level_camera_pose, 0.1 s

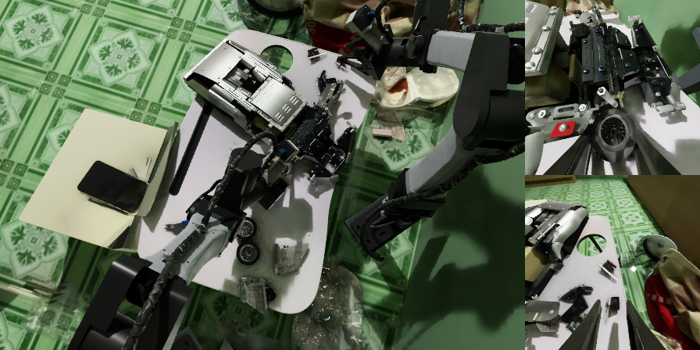R 193 748 469, -72 59 36, 46 2 89, 33. L 38 785 208, 55 65 52, 68 0 -73, 48. Camera 799, 0 97 24, 100 0 0
R548687367428559536546502589033 L510696302555565552568500427048

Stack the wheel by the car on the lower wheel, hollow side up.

R548687367428559536546503589033 L509696301555565552568500427004
